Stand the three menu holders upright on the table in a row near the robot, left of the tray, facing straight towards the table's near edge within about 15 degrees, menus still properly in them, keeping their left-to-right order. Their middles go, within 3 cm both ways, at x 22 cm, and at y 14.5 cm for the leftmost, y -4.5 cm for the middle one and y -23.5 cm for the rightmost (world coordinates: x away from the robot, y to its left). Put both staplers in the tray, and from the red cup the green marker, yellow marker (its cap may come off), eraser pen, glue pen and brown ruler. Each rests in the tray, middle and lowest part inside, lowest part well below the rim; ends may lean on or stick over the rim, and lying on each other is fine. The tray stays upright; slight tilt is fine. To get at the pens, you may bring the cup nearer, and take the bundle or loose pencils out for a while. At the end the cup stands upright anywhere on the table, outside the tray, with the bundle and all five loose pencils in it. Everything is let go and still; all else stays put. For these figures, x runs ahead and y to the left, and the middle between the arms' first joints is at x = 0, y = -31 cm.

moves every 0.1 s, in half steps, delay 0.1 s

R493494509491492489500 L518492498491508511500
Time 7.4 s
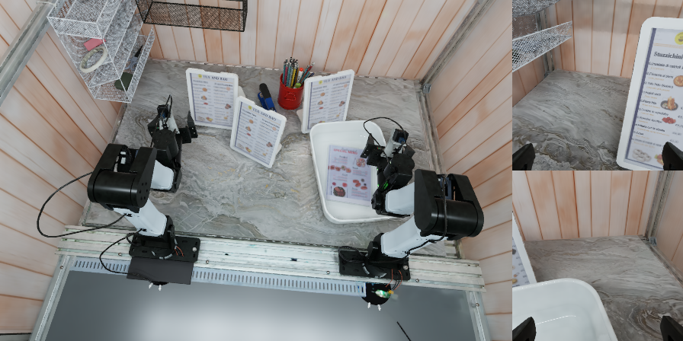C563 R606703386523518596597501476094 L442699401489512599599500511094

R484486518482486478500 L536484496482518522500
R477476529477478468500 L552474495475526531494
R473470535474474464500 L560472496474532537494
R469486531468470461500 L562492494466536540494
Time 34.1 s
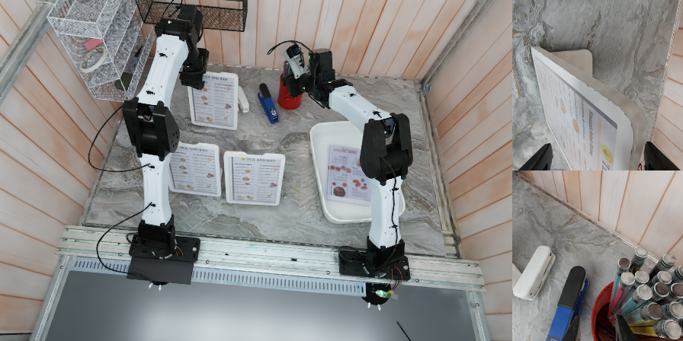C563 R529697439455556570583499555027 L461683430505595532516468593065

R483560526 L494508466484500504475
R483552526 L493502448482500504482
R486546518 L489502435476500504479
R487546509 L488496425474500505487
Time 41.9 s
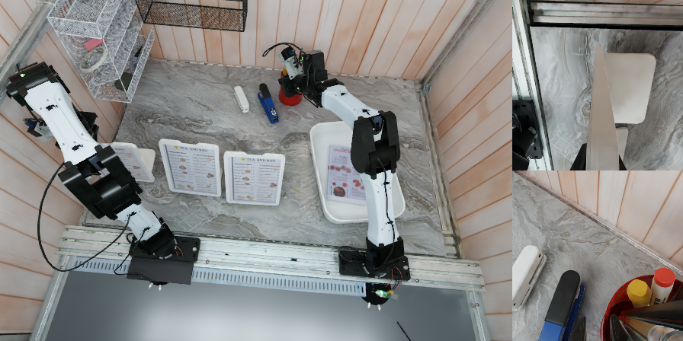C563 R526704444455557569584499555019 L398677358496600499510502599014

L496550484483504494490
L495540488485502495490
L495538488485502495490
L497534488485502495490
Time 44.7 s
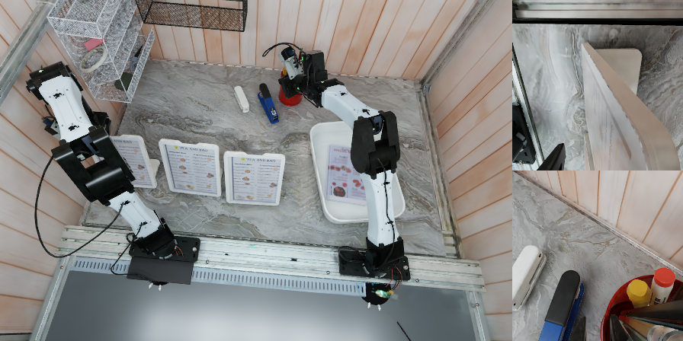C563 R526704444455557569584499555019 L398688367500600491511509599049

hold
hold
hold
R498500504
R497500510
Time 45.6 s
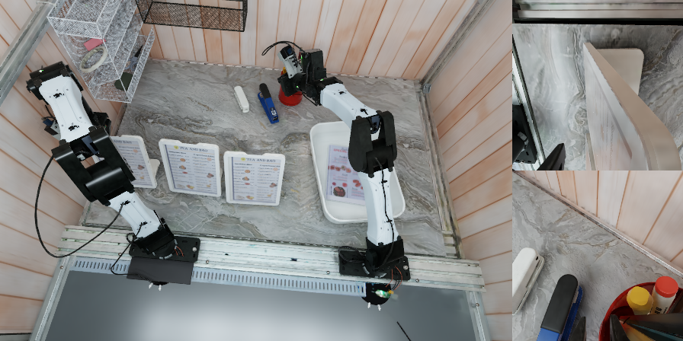C563 R526704446455558568583500555019 L398688366500600490511510599049

R503500512
R501502510
R501504506
R500504504
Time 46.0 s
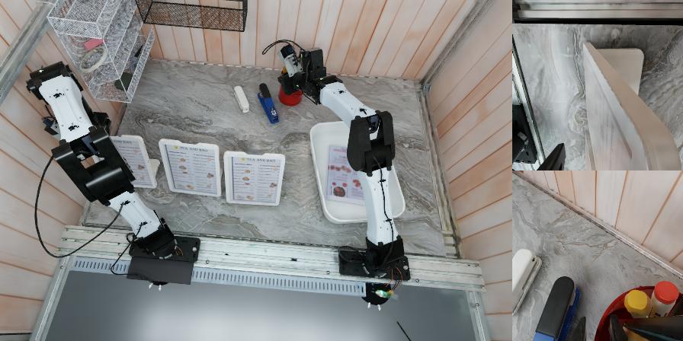C563 R526705448455558568584500555019 L398688366500600490511510599049

R500506504
R500506502
R500506502
R500506502
R500506502
R500506502
R500506502
R500506502
R500506502
R500504502 L500470502509500505500
R500502502 L499442506515500510500
L499432506517500512500
R500502502502500500481 L499420508520500514500
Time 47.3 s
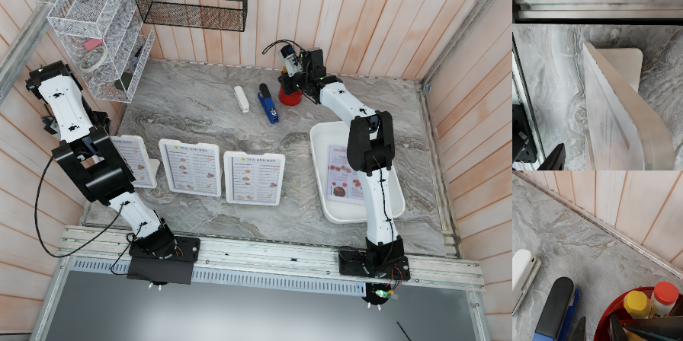C563 R526705448455558568584500555019 L398685367498600492511508599049

R500502502502500500481 L500426504517498512500
R498504500502500500489 L500434502515498510500
R498504502502500500489 L502444500513498509500
R498502502502500500489 L504452498511500507500
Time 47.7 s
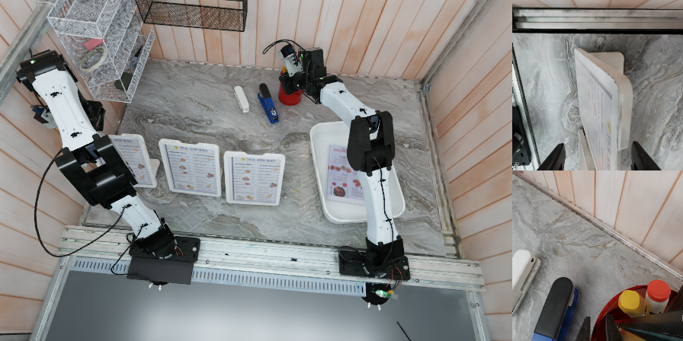C563 R526705448455558568584500555012 L398675369492600502511499599049

L504464496507500505500
L505472493
L505480491
L505482489
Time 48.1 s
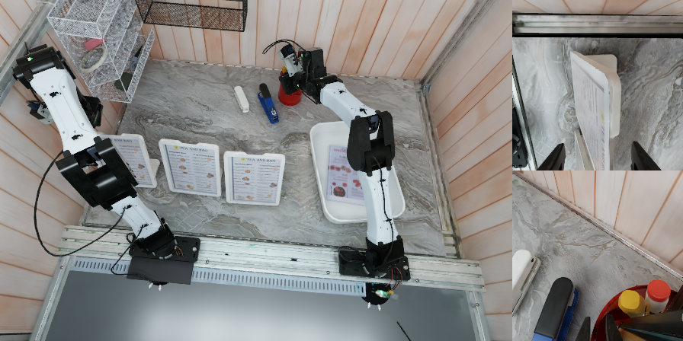C563 R526705448455558568583500555012 L398673369491599504512497599049

L505482489
R498496502 L505482489
R498490502 L505484489
R498484502 L505490487
R500480502 L507496487
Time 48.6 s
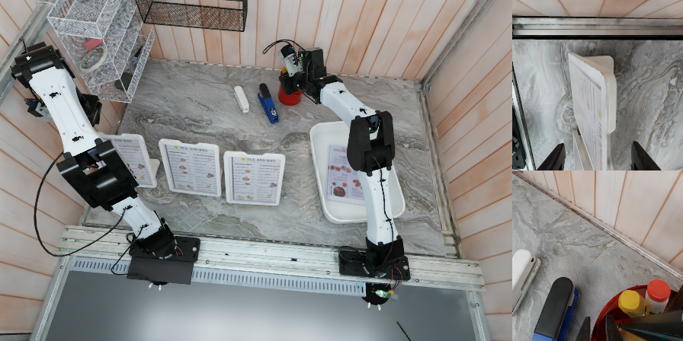C563 R526705448455558568583500555012 L398670369489599507512494599049

R498474502 L507502487
R498472502 L507502489
R498472504 L507502489
R499472506506500503490 L507502489
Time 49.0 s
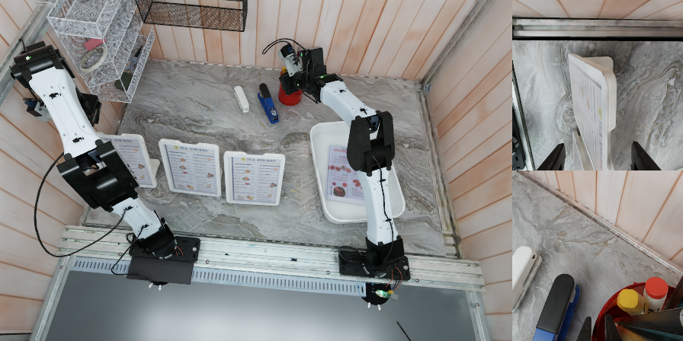C563 R526705447456560566583500555011 L397670369488599507511494599049

R499472508506500503490 L507504489496500496500
R497472508506500503491 L507504489496500496500
R497472508506500503491 L507504489496500496500
R497472508508502503491 L507504489496500496500
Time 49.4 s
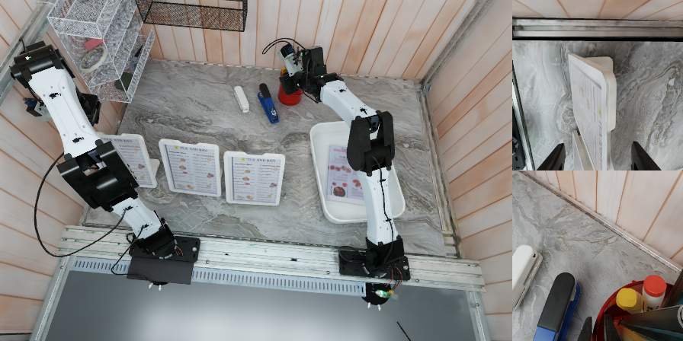C563 R526705447456561566583501556010 L397670369488599507511494599049

R497472510508502503491 L507504489496500496500
R497474510508502503491 L507504489496500496500
R497474510508500503491 L507504489496500496500
R497474510508500503491 L507504489496500496500
R497474510508500503491 L507504489496500496500
R497476508508500503491 L507504491496500496500
R499476508508500503491 L505504491
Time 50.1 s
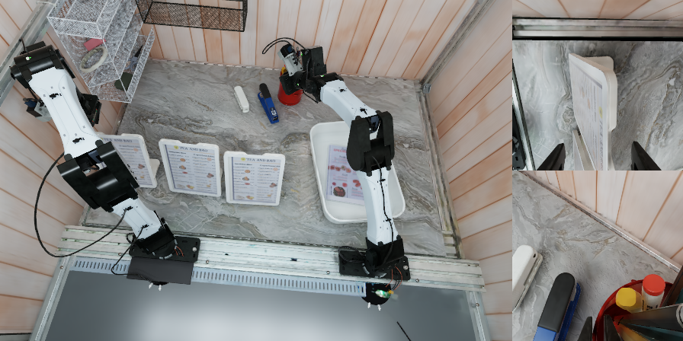C563 R526705447456561566583501555010 L398670369488599507511495599049

R499476508508500503491 L505502491
R499476508508500503491 L505502491
R499478506508500503491 L507502493
R499478506508500501491 L507502493
R499480506508500501491 L505502493
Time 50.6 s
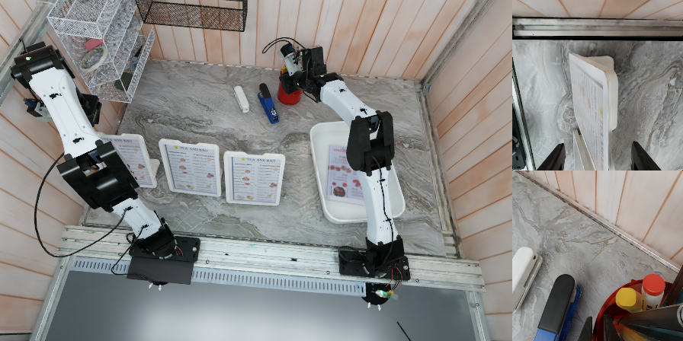C563 R526704447455560566584502555009 L398670369489599507511495599049

R498482504506500499492 L505502491
R500484504 L505502493
R500486502 L505502493
R500486502 L505502493
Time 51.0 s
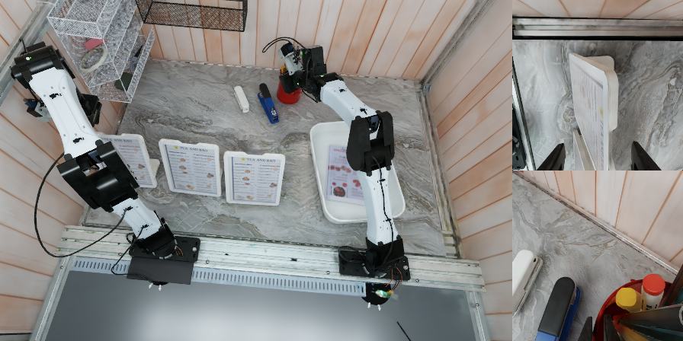C563 R526704448455559567584501555009 L398670369489599507511495599049

R500488502 L505502493
R500488502 L505502493
R500488502 L505502493
R500488502 L505502493
R500488502 L505502493
R500488502 L505502493
R500488502 L505502493
R500488500 L505502493
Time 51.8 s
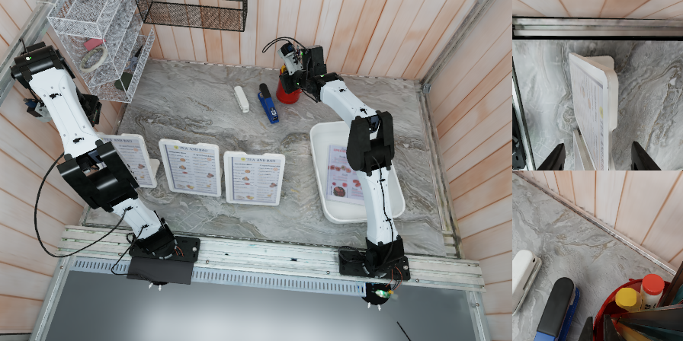C563 R526704448456559567584500555009 L398670369489599507511495599049

R509492475502484502492 L505502493
R519494448500468502492 L505502491
R528494423500454502492 L505502491
R535490408498446504492 L505502491
R539492408498442504492 L505500493
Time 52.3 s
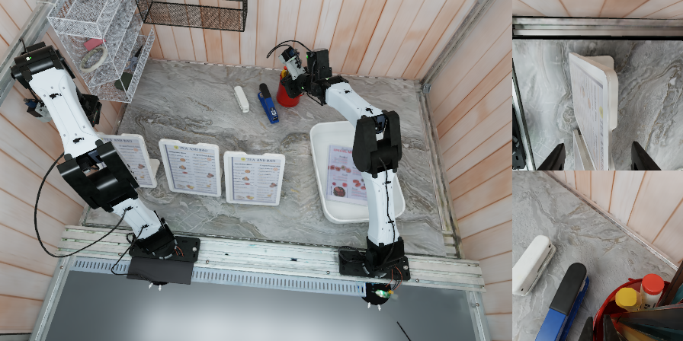C563 R529703440445559559573499568009 L398670369489599507511495599049

R534492404498440504492 L505500493
R529492396498436504492 L505500491
R525494389496436504492 L505500491
R512494406495448507492 L505500491
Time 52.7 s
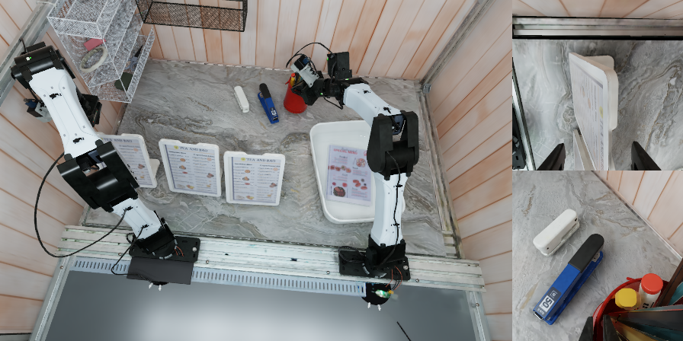C563 R537703432435559548558497582008 L398670369489599507511495599049

R509494409493452507493 L505500493
R511496412491456507493 L505500493
R513496410489456507493 L505500491
R508492423487466509493 L503500492
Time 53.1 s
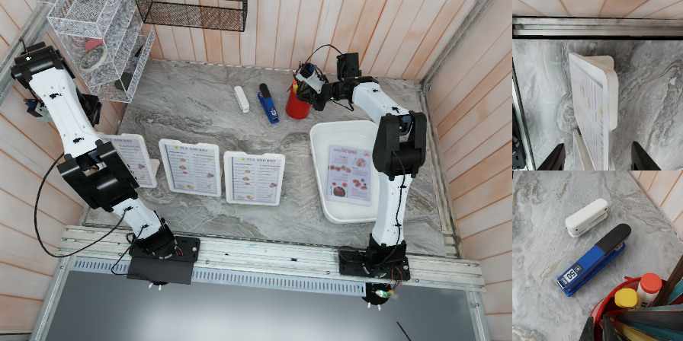C563 R540703423427559534537494593008 L398670369489599507511495599049

R509490429485470512493 L505500491
R507490435483474512493 L505500493
R508490437483476512493 L505500493
R506490441483478512493 L505500491
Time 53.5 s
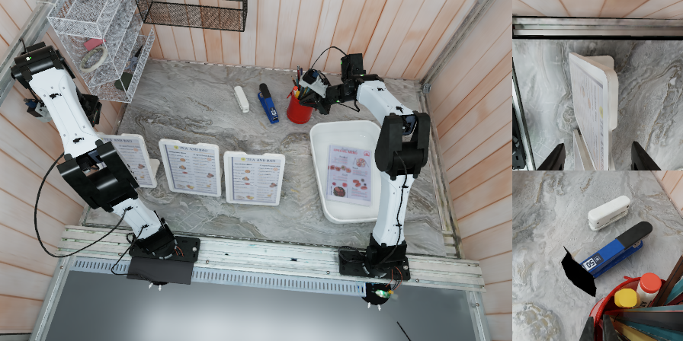C563 R542703418424560526527493596008 L398670369489599507511495599049

R502492445483480512493 L505500491
R499494452481484514493 L505500491
R496498458481488514493 L505500491
R494504460479492514493 L505500491
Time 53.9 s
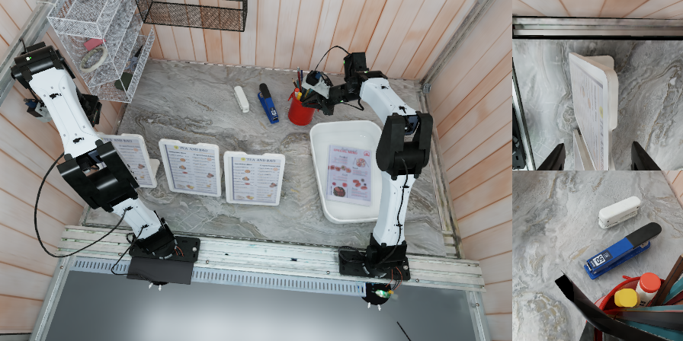C563 R543702416423560522522492597007 L398670369489599507511495599049

R494510464479494514493 L505500493
R494512464479494514494 L505500491
R494514464479494514494 L505500491
R494516464479494514494 L505502491
R494516464479494514494 L505502493
R494516464479494514514 L505502493
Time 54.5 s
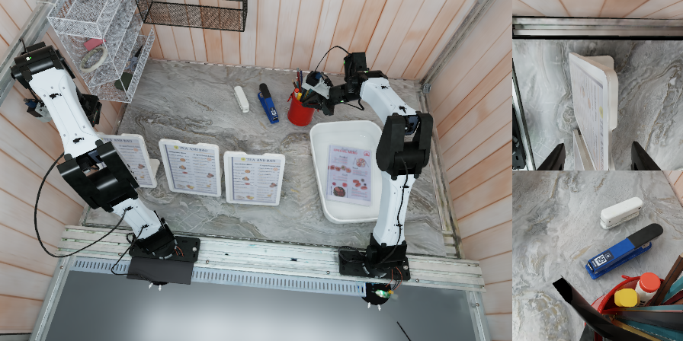C563 R543702416423560522521492597007 L398670369489599507511495599049

R494516464479494514514 L505500491
R494518464477494514511 L505502491
R498524462473498511500 L505502491
R502528464473498507500 L505502491
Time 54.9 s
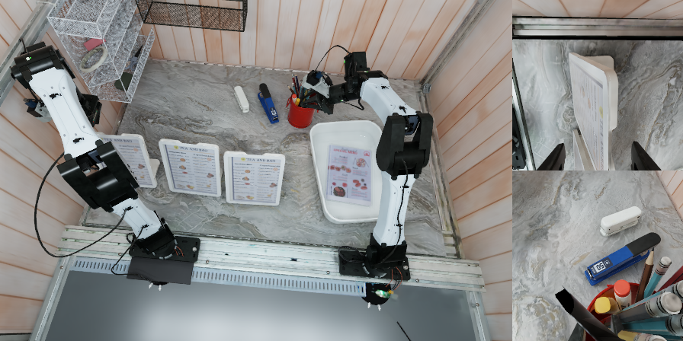C563 R542700415420556521519490598020 L398670369489599507511495599049

R504530465474500505500 L505502491
R503524474480500502500 L505502491
R500522482484500500500 L505502493
R499512492490502499500 L505502491
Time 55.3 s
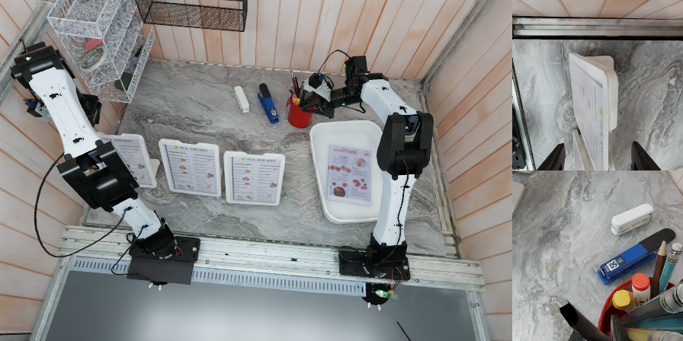C563 R543702412419556516519498598020 L398670369489599507511495599049

R500510498 L505502491
R500508502 L505502491
R500508502 L505502493
R500508502 L505502493
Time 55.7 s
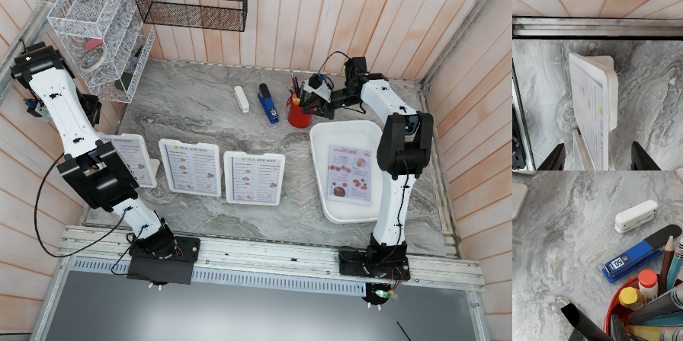C563 R543702411419556515519502598020 L398670369489599507511495599049

R500506502 L505502491
R500506502 L505502491
R500506502 L505502491
R502506502 L505502493
R502506502 L505502491
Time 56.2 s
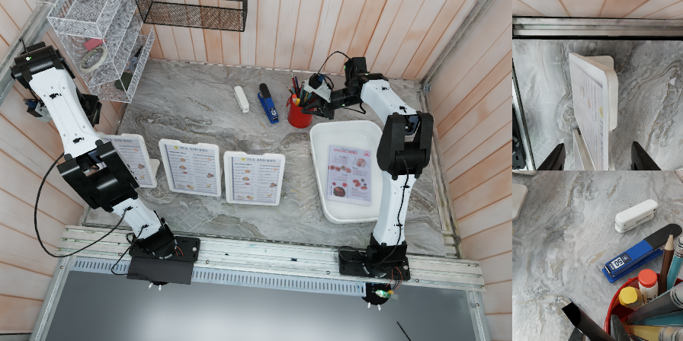C563 R543702411419556515520502598020 L398670369489599507511495599049

R500504502 L505502491
L505502491
L505502493
L505502491
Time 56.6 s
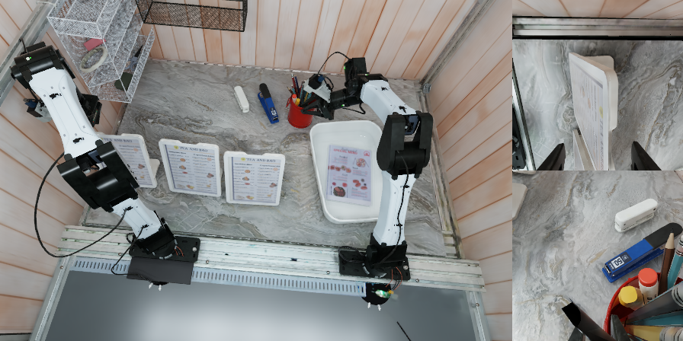C563 R543703411419556515520502598020 L398670369489599507511495599049

L505502491
L505502491
L505502493
L505502493
L505500491
L505502491
L505502491
L505500493
L505500491
R512474499 L505500491
R524448496 L505500491
R524418496 L505500493
R526396497 L505500493
R484414498 L505500491
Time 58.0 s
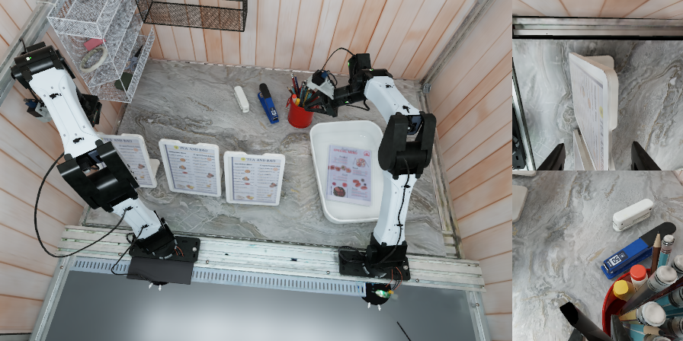C563 R546696412419557516521502598020 L398670369489599507511495599049

R445444498 L505500491
R417472499 L505500491
R430480499 L505500491
R431486511498504496505 L505500491
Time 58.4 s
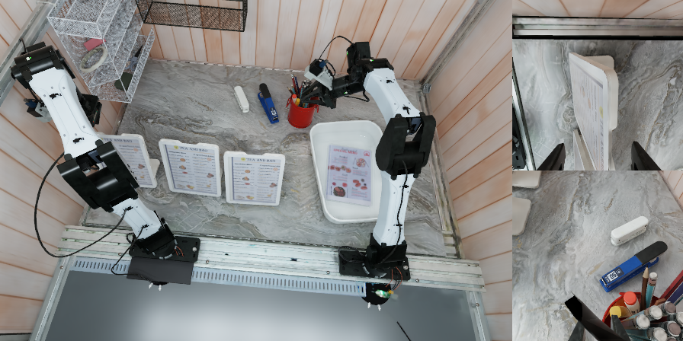C563 R537690412419557514519503598020 L398670369489599507511495599049

R434490523495514490505 L505500491
R443488528497516490500 L505500493
R439492528492524485507 L505502493
R438496527488532481507 L505500491
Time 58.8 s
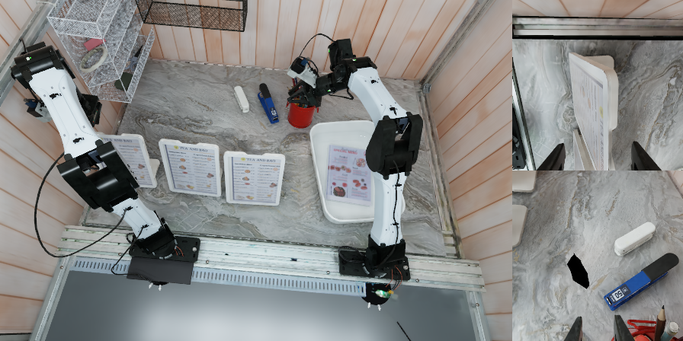C563 R529691413422561515523506597026 L398670369489599507511495599049

R447500532485542475512 L505500491
R457504531485546473508 L505500491
R469508529485552473512 L505500493
R479510526487554475508 L505500491
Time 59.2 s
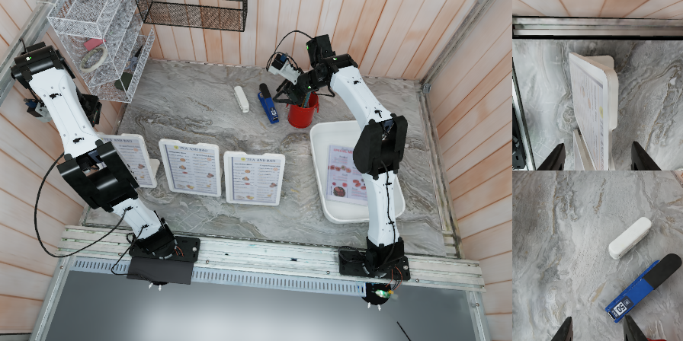C563 R519693417433571522539508592041 L398670369489599507511495599049

R487514526490558477510 L505500491
R487514530492560481507 L505500491
R489514533496560484509 L505500493
R492514537501562486506 L505500493
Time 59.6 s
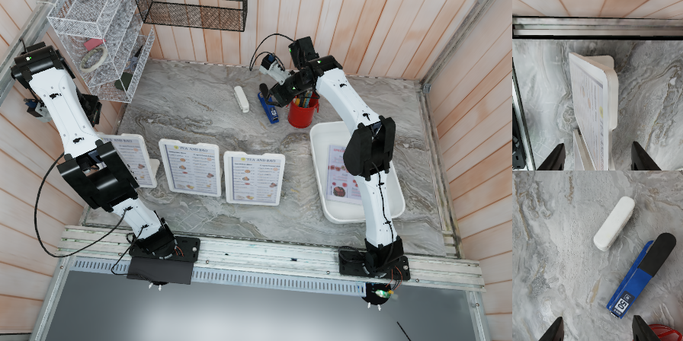C563 R516697418450581531562509578054 L398670369489599507511495599049

R498516540507562489506 L505502491
R501516546511562493500 L505502491
R505518550514558497500 L505504491
R511518547514552499500 L505504491
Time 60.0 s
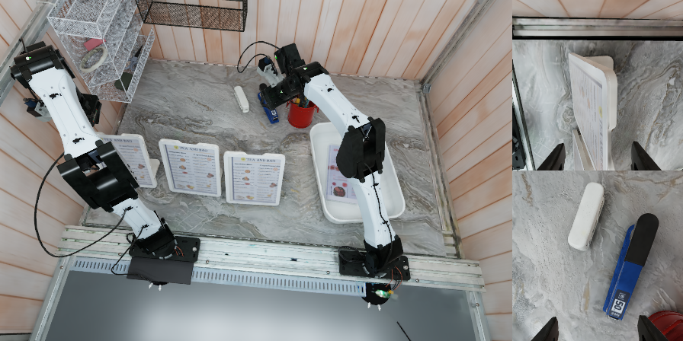C563 R515703421466585541581504558061 L398670369489599507511494599049

R511518543514544501500 L505504491
R508512535514534501500 L505502491
R503506532514526503500 L505504491
R499500528514522503500 L505504491
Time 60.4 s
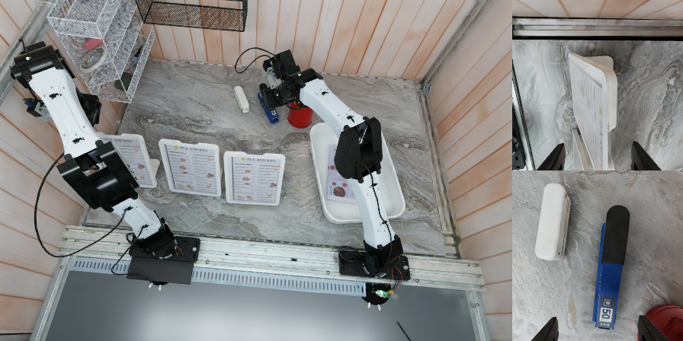C563 R517708425477585548591501541061 L398670369489599507511494599049

R497500526514520503500 L505502491
R497500524512518503500 L505502491
R496502523512518503500 L505502491
R498504522512518503500 L505504491
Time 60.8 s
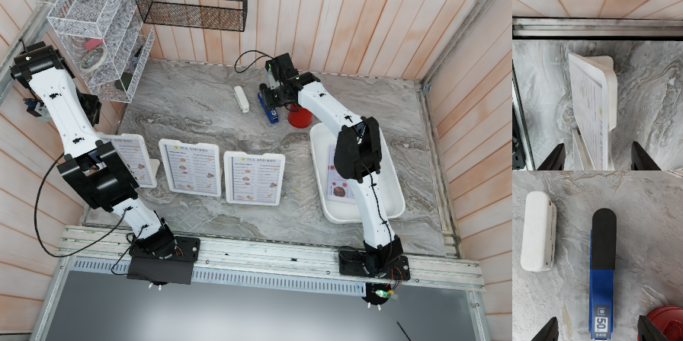C563 R518711428481583553595501532061 L398670369489599507511494599049

R498500518510514501500 L505502491
R494492517510508501500 L507502491
R493488515510506501500 L507502491
R493484515510504501500 L505502491
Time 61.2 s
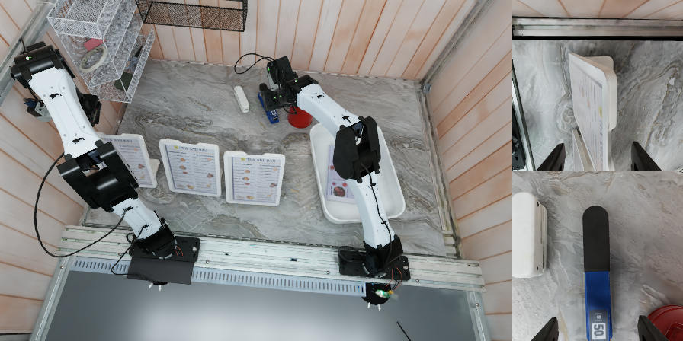C563 R518713428484583554596501528061 L398670369489599507511494599049

R493484513510504501500 L505502491
R493486513510502501500 L505502491
R493486511508502501500 L507502491
R495490507 L505502491
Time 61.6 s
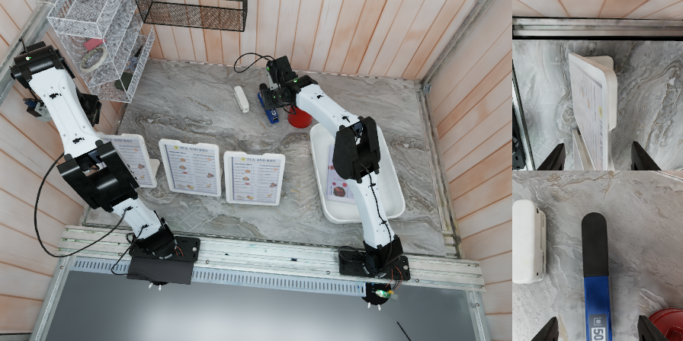C563 R518712430484581556596500527061 L398670369489599507511494599049

R498494502 L505502491
R498496500 L505502491
L507502491
L507502491
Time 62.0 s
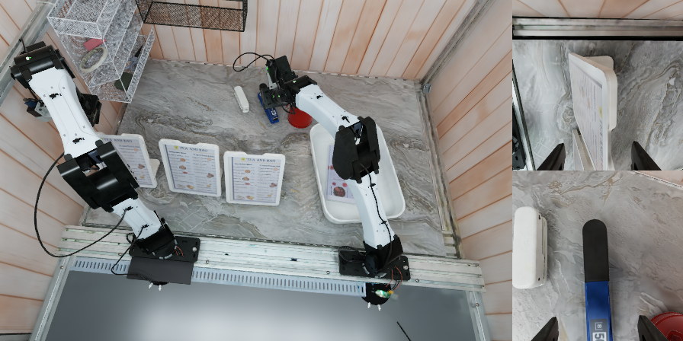C563 R518711430484580558596500526061 L398670369489599507511494599049

L505502491
L505502491
L505502491
L505502491
L505502491
L505502491
L507502491
R500496500 L507502491
R500496500 L505502491
R500496500 L505502491
R500496500 L505502491
L505502491
L505502491
L505502491
R494504501507506489500 L507502491
R488512501514512478500 L505502491
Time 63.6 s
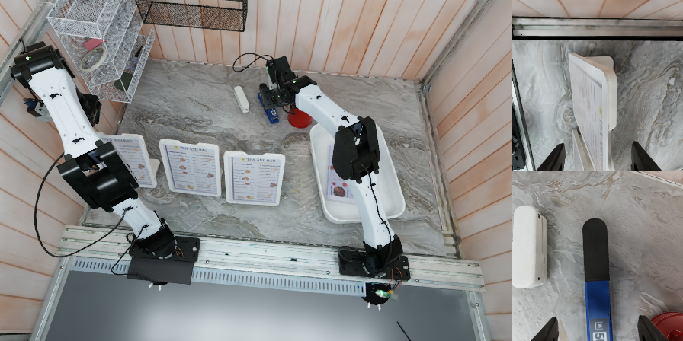C563 R518711430485580558597499526061 L398670369489599507511494599049

R483526508519516472500 L505502491
R482540516521518468500 L505502491
R496558535516516476500 L507502491
R511562549512514485500 L507502491
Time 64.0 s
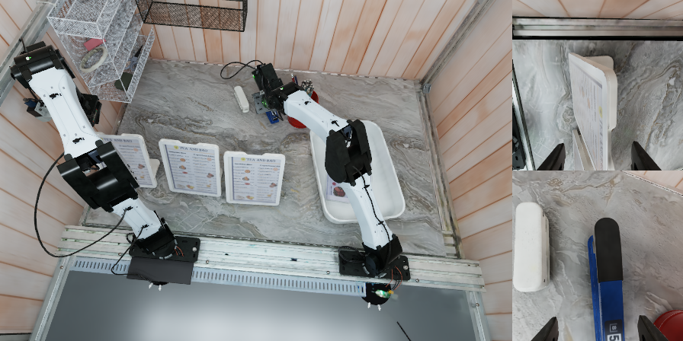C563 R513715429496577564596486523061 L398670369489599507511494599049

R520558556509512491500 L505502491
R518552560508508495500 L505502491
R516542557508506497500 L505502491
R515550545504504498500 L505502491
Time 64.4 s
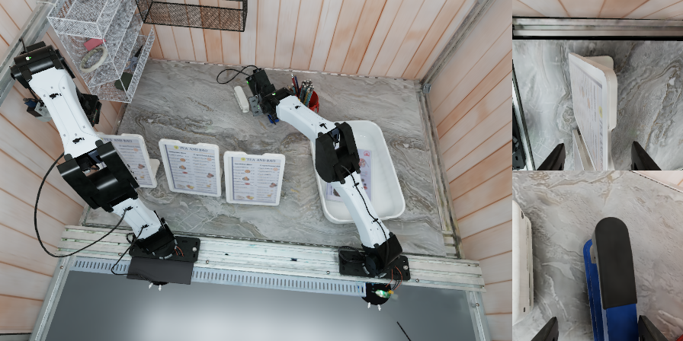C563 R512722436501574567597482518061 L398670369489599507511494599049

R515550527 L505502491
R512536515 L505502491
R509516511 L505502491
R507504511 L505502491
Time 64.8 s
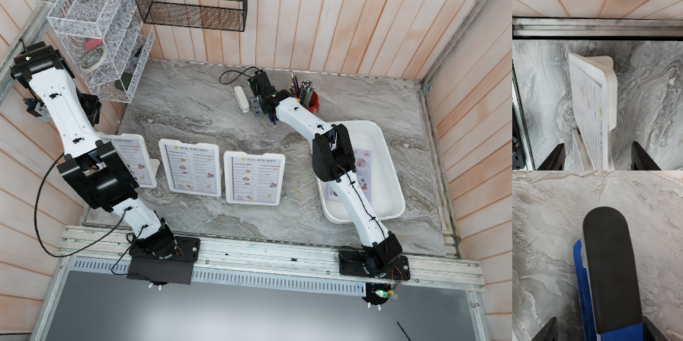C563 R514728438503575566597482516061 L398670369489599507511494599049

R509504513 L507502491
R507504511 L507502491
R505506510502500498460 L505502491
R505508508502500498460 L505502491
R502512504500500498460 L505502491
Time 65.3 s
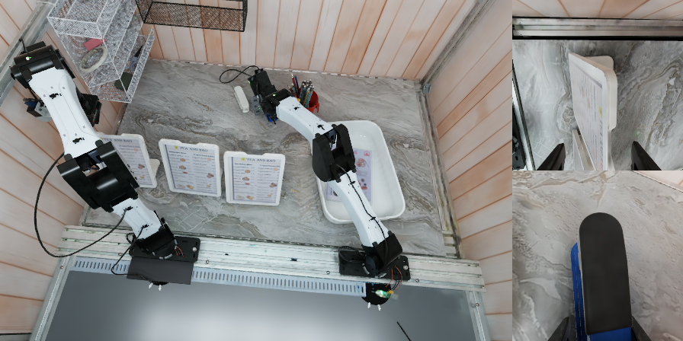C563 R514727440503574568597481517028 L398670369489599507511494599049

R502512500498500498473 L507502491
R502512500498500498473 L505502491
R502512498498500498473 L505502491
R502478496500500500490 L505502491
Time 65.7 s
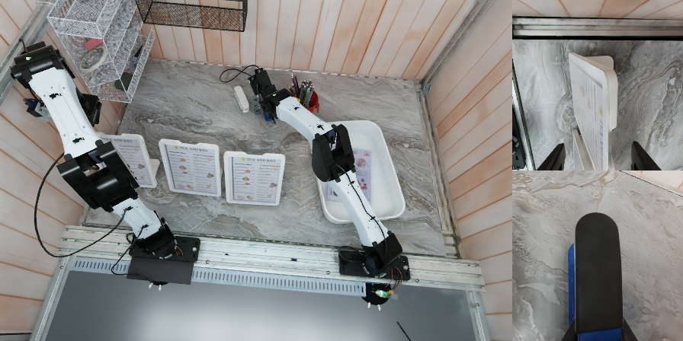C563 R514727440503573568597481517028 L398670369489599507511494599049

R502444496 L505502491
R504416496502500502490 L505502491
R502390498504500504490 L505500493
R498398502509500505490 L505500493
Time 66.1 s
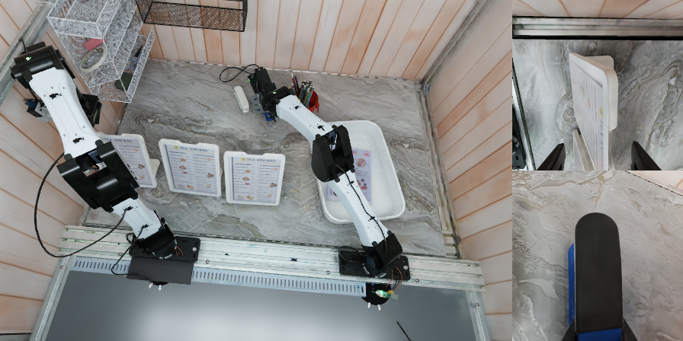C563 R514724439504575566596479518028 L398670369489599507511495599049

R497412506511502507490 L505500493
R498442502509502505490 L505500491
R500454502506502503490 L505500491
R498452504509502505490 L505500491
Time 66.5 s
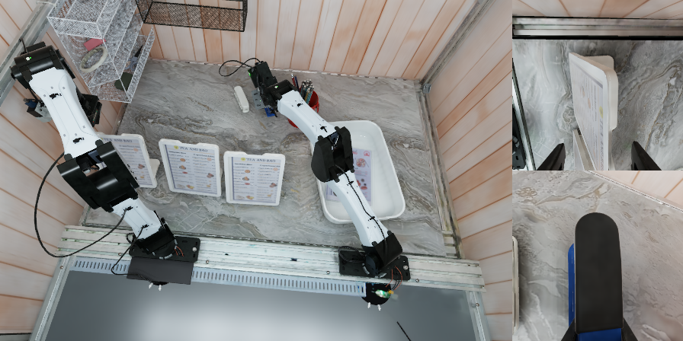C563 R514719439504575566596480518028 L398670369489599507511495599049

R497450508511502507490 L505500493
R497450510511502507490 L505500491
R497450508511502507490 L505500491
R497452508511502507490 L505500491
R497454508511502507490 L505500493
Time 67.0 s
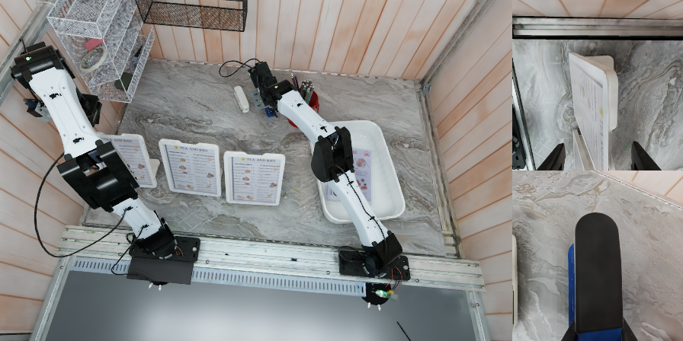C563 R514719439504575566596480517028 L398670369489599507511495599049

R499458506509502505490 L505500491
R500472504506500503490 L505500491
R502490502 L505500491
R502504500 L505500493
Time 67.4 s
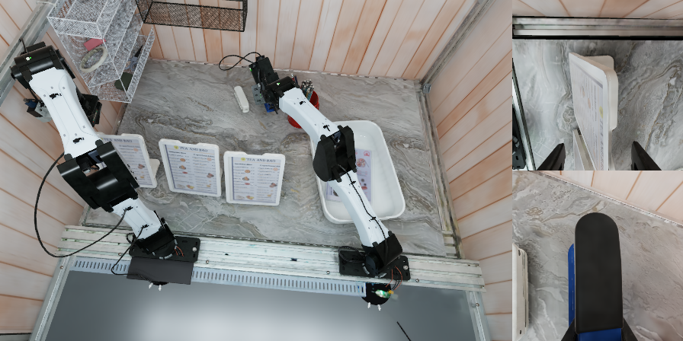C563 R514712440502572570597482516028 L398670369489599507511495599049

R500510500 L505500491
R500512500 L505500491
R502512500 L505500491
R502510500 L505500493
R500510500 L505500491
R500510498 L505502491
R500510498 L505502491
R500514498 L505502493
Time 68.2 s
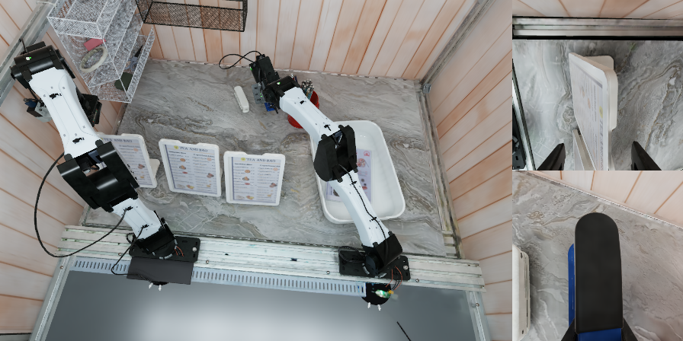C563 R514712440501571570597482516028 L398670369489599507511495599049

R500512498 L505502491
R502512500 L505502491
R502512500 L505502491
R506490465 L505502491
R511466431500500500490 L507502491
R519446410 L505502491
R504394419515500510490 L505502493
